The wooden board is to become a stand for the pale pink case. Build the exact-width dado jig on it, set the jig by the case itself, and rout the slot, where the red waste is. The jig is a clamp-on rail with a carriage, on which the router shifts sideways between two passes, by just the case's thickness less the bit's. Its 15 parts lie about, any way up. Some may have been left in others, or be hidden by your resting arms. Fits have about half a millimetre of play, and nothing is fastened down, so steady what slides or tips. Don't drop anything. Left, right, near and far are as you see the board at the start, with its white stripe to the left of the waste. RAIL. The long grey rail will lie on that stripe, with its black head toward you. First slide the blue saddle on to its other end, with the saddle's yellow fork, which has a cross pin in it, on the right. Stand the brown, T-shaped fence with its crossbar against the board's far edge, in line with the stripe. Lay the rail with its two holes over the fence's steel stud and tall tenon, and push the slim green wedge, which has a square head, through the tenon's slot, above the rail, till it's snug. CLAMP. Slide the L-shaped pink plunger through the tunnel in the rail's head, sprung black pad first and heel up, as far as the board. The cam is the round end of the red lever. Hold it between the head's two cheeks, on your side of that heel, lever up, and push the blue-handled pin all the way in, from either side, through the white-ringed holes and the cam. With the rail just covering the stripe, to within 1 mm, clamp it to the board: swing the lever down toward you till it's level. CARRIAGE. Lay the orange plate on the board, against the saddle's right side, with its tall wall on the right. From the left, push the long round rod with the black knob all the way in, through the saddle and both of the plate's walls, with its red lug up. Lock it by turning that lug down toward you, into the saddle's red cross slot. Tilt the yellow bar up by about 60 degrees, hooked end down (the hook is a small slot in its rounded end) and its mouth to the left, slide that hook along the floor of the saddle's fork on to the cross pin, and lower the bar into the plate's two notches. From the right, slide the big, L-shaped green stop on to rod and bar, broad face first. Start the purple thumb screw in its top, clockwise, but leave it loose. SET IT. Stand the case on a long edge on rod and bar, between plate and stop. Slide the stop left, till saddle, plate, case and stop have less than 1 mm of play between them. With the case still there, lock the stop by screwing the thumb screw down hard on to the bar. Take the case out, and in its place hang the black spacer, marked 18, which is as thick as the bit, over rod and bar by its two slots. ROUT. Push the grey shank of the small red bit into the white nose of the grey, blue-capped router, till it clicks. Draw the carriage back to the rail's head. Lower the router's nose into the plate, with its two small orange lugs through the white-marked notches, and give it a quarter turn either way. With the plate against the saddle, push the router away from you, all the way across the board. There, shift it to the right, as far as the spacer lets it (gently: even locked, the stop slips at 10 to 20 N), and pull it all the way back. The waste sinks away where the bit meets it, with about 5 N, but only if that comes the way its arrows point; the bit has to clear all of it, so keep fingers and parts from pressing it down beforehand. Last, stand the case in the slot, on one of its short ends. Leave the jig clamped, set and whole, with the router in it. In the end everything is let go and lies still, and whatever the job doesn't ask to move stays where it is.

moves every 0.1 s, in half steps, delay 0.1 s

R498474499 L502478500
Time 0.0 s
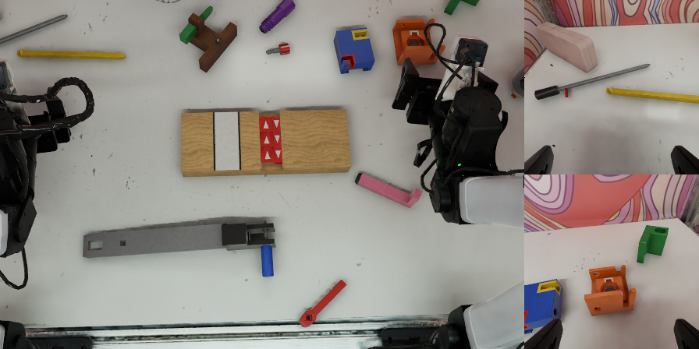C571 R574691361506535594600503492092 L415695348478541589598508520092

R495446497 L504454499
R494414493500498500500 L505422497
R490392494500498500500 L506398499502500500500
R486396487492496500500 L508400492493502498500
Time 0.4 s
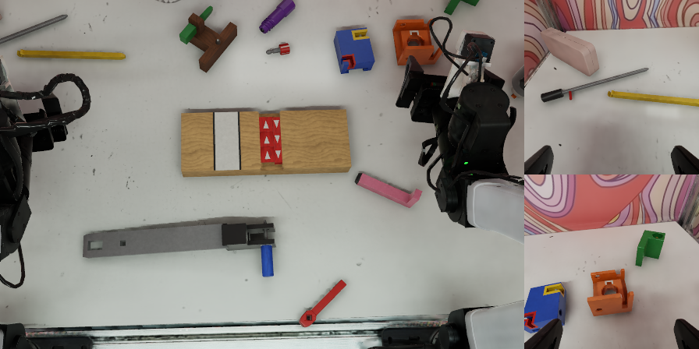C571 R575684360506535594600503492092 L416688347479540589598508520092

R484414477479496499500 L510414481483504498500
R480428462469496499500 L515426470472504496500
R478432452463494499500 L523430459468506494500
R476432436460496497500 L532428445465508492500
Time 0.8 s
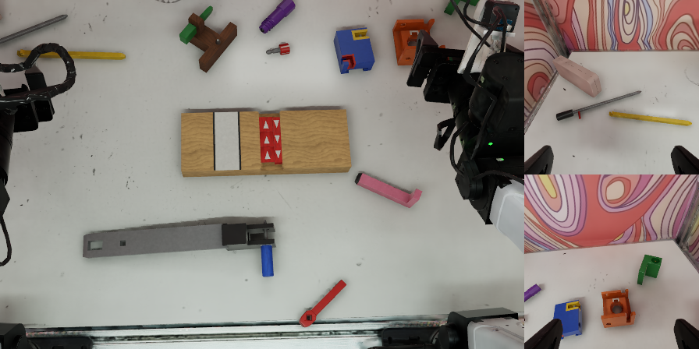C571 R572665358504537593600503495092 L417670346480541589598508518092

R475432424458496498500 L535424434463508491500
R470434404456496498500 L542424418461508491500
R469436392454498499500 L547424408459508492500
R465438375454500497500 L554428392459506492500
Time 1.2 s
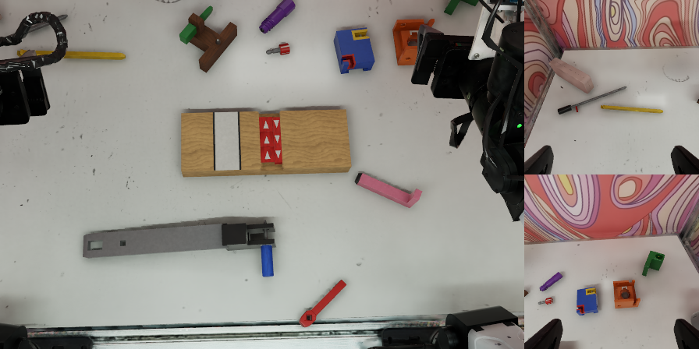C571 R566649349499550587600503499092 L424653340487552584599506511092

R464440363454500497500 L553432382459504492500
R465448350455502494500 L551438372459500494500
R472452344455504494500 L546442367460498495500
R474458337457506494500 L545452365460494497500
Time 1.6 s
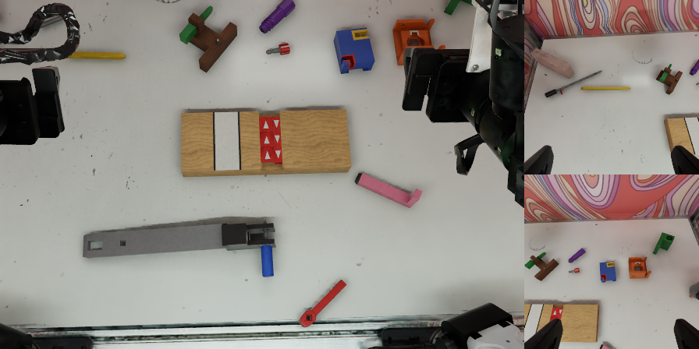C571 R555636332494563577600503506092 L438636325499564577600501501092

R481462338459510492500 L541460366461492499500
R503488386467514490500 L509484403470486503500
R529510435476518487500 L476502444479480507500
R547522472485522487500 L455514474488478509500
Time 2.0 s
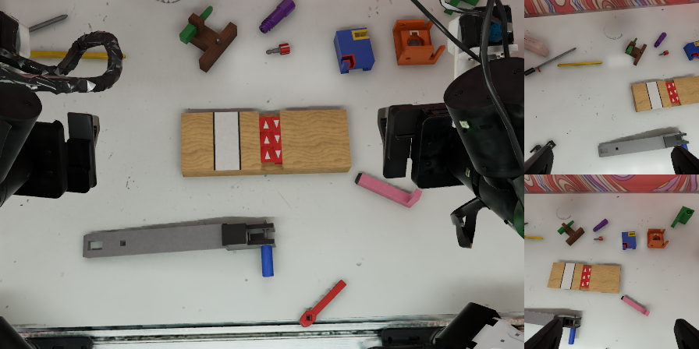C571 R546627311489574566599505511092 L450628308507574567600497494092

R534510486494514491500 L466506488496484507500
R523502492499510494500 L476498496499488504500
R517498496501508496500 L481494498500490502500
R514498499501506496500 L485494499502494501500
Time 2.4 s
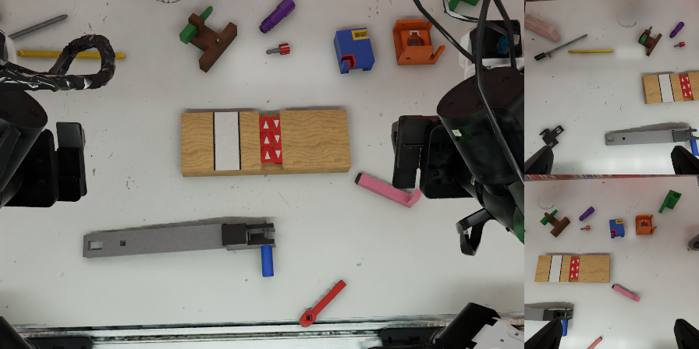C571 R550630309496578563600502505092 L447630306500577563600500500092

R508496500 L492494500
R504494501 L496496501
R500494500
R498496500
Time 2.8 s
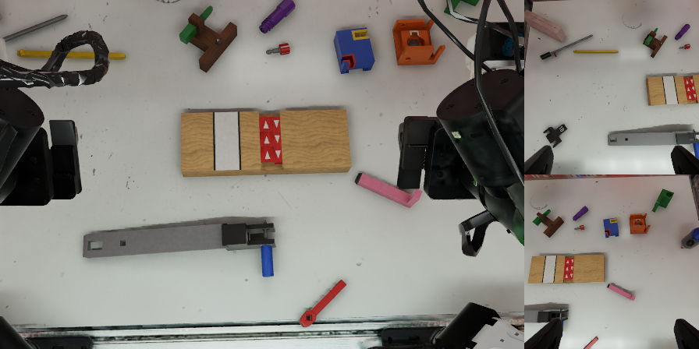C571 R551630309499578563600500502092 L445630306498577564600501503092

hold
hold
hold
hold
hold
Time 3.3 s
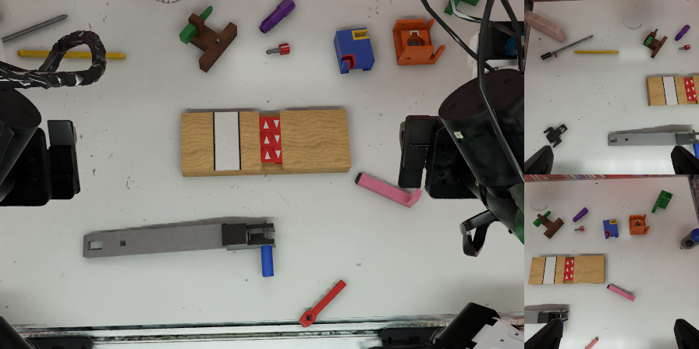C571 R552629309499578563600500502092 L445629306498577564600500503092

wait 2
L509518520498506500460
L518536539498510499460
L530562563496516499463
L545578575493526498483
